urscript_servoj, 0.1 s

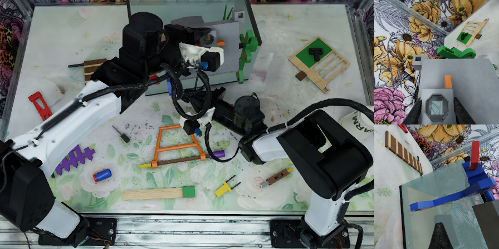R joints 34 114 38 71 -21 -67, 357 14 117, 56 82 -7, 38 -18 91, 0. L joints -33 98 78 1 20 66, 415 -28 273, 56 -77 -30, -56 -9 -82, 38. Camera -1 3 844, 34 2 -94, 1 -100 -2
servoj([0.5947, 1.9833, 0.6557, 1.2396, -0.3690, -1.1739]) # right
rq_move(255) # right
servoj([-0.5679, 1.7103, 1.3610, 0.0218, 0.3547, 1.1588]) # left
rq_move(152) # left

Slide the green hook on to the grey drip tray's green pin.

rq_move(254) # right
servoj([-0.5572, 1.7039, 1.3430, 0.0569, 0.3644, 1.1617]) # left
rq_move(255) # left
